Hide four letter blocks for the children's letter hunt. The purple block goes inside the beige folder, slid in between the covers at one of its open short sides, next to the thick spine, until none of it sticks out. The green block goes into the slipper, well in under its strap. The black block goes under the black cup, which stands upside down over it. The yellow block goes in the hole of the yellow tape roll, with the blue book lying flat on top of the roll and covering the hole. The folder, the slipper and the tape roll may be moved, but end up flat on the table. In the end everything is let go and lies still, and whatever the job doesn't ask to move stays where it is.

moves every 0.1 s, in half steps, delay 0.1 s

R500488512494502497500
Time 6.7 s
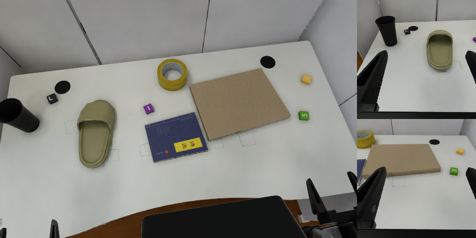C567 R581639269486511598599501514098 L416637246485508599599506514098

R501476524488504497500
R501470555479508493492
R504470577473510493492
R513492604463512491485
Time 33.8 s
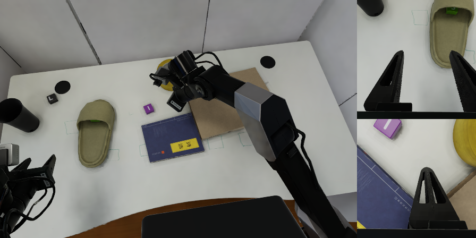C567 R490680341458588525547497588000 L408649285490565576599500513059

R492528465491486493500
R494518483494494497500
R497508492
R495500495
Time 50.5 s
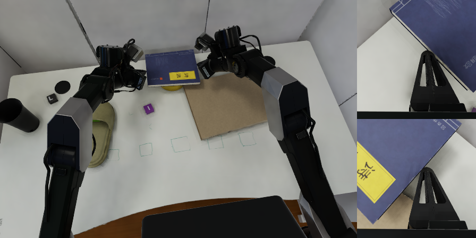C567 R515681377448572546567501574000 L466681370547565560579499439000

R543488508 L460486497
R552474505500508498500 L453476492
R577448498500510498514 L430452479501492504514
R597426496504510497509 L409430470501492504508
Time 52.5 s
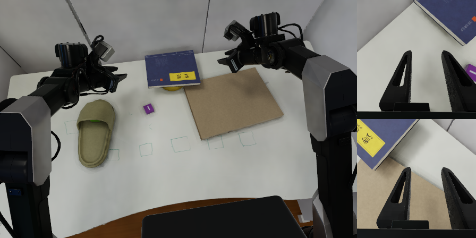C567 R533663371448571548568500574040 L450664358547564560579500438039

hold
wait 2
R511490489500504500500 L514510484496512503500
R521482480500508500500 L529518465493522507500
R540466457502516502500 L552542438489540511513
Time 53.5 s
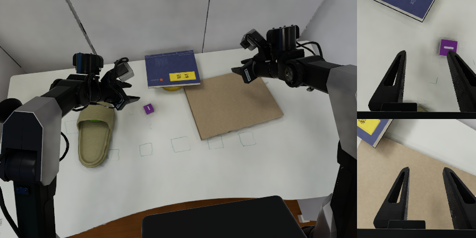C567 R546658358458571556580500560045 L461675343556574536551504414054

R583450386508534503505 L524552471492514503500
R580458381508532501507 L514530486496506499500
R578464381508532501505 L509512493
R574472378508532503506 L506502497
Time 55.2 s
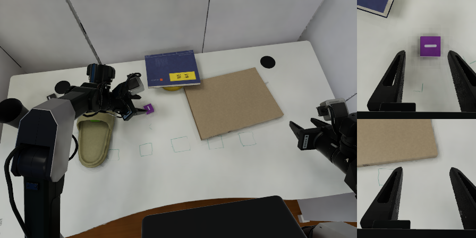C567 R579650307490565576599500513059 L466685338559576528541502409055

L511558491
L501538496496500501489
L498524498498500502489
L498510502500500502460
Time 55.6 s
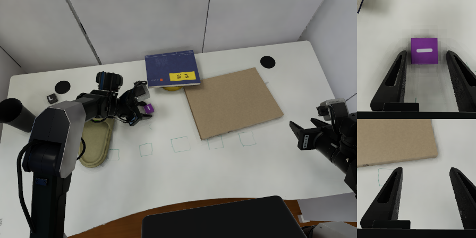C567 R579650307490565576599500513059 L469694337559576526540500408048

L498504502500500500460
L498504500500498500468
L496504499498498502472
L496502499498500502472
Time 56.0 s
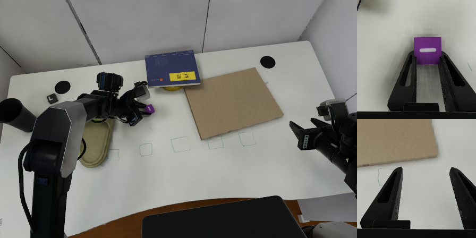C567 R579650307490565576599500513059 L469694337560576526540501408029

L496502499498500502472
L498504502
L498502500
hold
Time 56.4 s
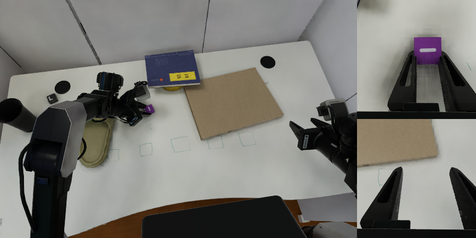C567 R579650307490565576599500513059 L469694337560576526540500408029

hold
hold
L509478495500500498490
L520454488
L559436463505506495490
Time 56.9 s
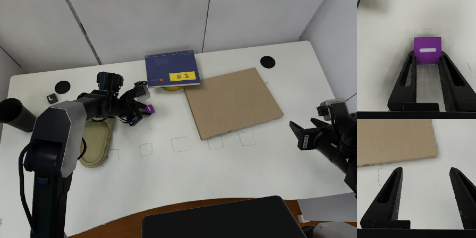C567 R579650307490565576599500513059 L469694336559577525540499409029

L600420444509514489490
L625436421510518485490
L630452414510518483490
L614482414508516485490
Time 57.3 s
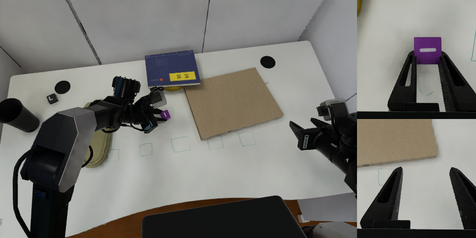C567 R579650307490565576599500513059 L486684325565572523534499406029

L597500422506514487490
L561516447503510492490
L534522468502506496490
L513516490
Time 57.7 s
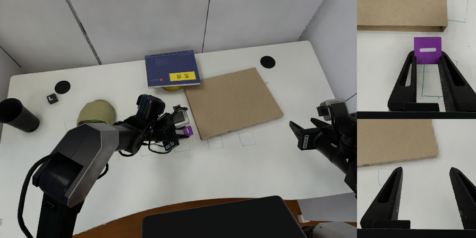C567 R579650307490565576599500513059 L503685313572567520527500404029

L505506495
L504498499
L504494501
L504494499
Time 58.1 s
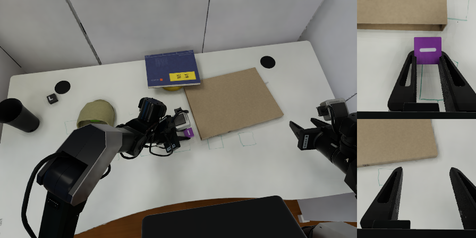C567 R579650307490565576599500513059 L503688312572567520527500404029

L504494501
L504494501
L502496500
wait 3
L510518497500504500490
L521538495
L519548494
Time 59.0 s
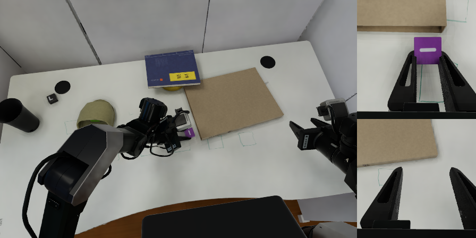C567 R579650307490565576599500513059 L504688312572566520526501404029

L511548493
L512528502
L518514504
L522508505
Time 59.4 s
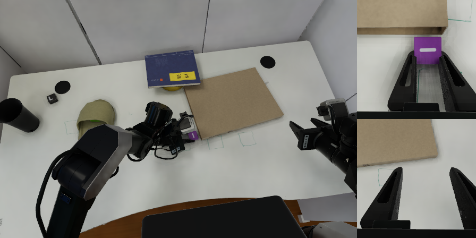C567 R579650307490565576599500513059 L508694312573566519525501403029

L522506503
L520504503
L520504503
L512504502498502500514
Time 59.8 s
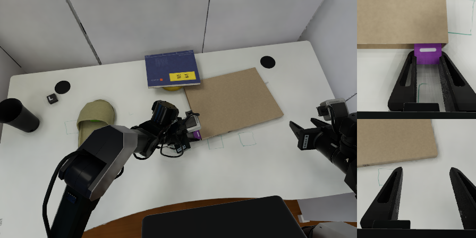C567 R579650307490565576599500513059 L512694313573566519525501403029

L504506501498502500514
L498506500500500502511
L498504500
hold
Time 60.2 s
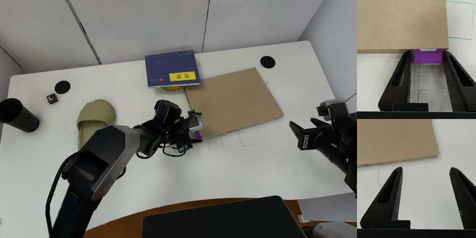C567 R579650307490565576599500513059 L513694313573566519525500403041

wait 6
L492500499501500492500
L484498496504500484500
L473498493505498480500
L464498495505498476500
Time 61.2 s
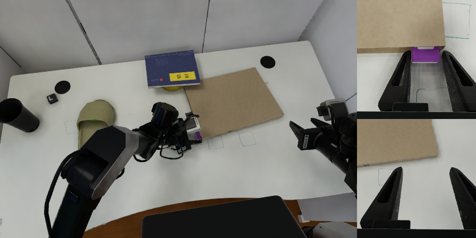C567 R579650307490565576599500513059 L512694312577560520524501403041

L468498496503498480500
L474500499502496488500
L488500498501498494467
L496502498500500498467
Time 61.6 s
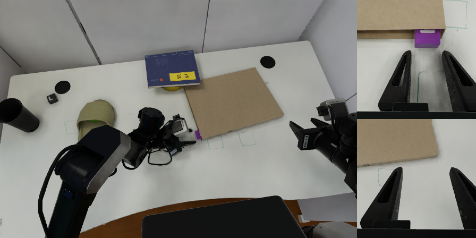C567 R579650307490565576599500513059 L508693311583551522525501403035

L498500500500500498479
hold
hold
hold
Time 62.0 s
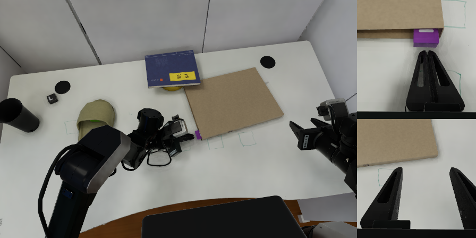C567 R579650307490565576599500513059 L508693311584550522525501403006

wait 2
L512500503
L523500507
L533500510
L537500507
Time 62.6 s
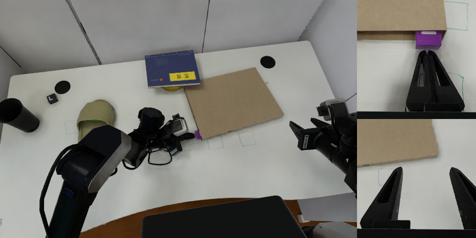C567 R579650307490565576599500513059 L509693312584549522525500403005

L536502505
L532502504
L520502503
L510502501
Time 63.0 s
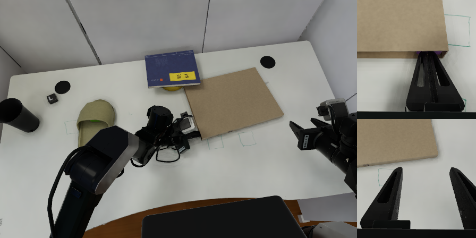C567 R579650307490565576599500513059 L515693314584549522525500403005

hold
hold
hold
L481498494
L459496487
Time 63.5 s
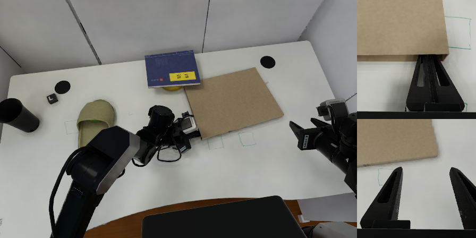C567 R579650307490565576599500513059 L515693314584549522525500403005

L426472499496482503500
L400446522495464505500
L384428540497446506510
L375424547498438504510
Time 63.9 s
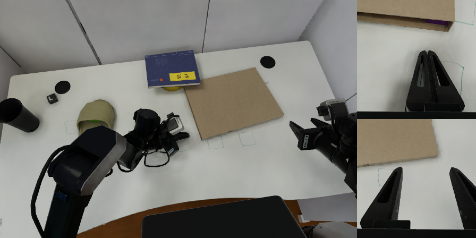C567 R579650307490565576599500513059 L501691314578554532540496409007

L372434542498436504520
L370442540499434504515
L369446534499434504521
L369448530498436504514
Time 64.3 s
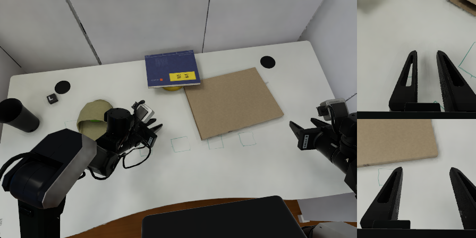C567 R579650307490565576599500513059 L476682322553559560577495437031

L367448528500436502519
L368450524502434502513
L367454517499434504519
L367456513499436504513
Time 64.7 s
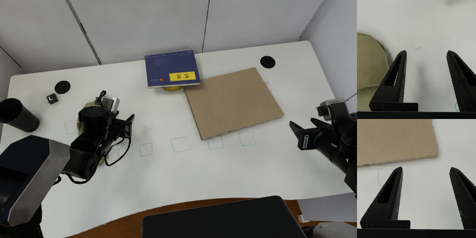C567 R579650307490565576599500513059 L450675326519562576598496479055

L366454511502434502519
L366454511504434502513
L366454505505434505519
L367456501505434505513
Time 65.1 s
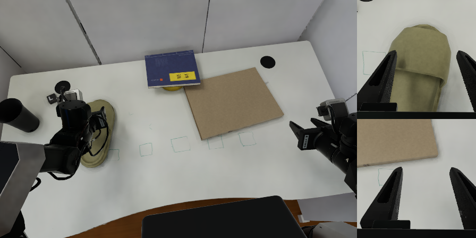C567 R579650307490565576599500513059 L423670327481564575597499525079

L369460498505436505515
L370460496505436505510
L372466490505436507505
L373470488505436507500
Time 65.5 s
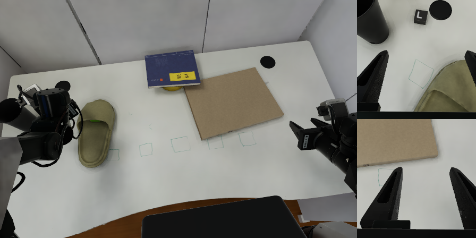C567 R579650307490565576599500513059 L398663326447561560575500566096

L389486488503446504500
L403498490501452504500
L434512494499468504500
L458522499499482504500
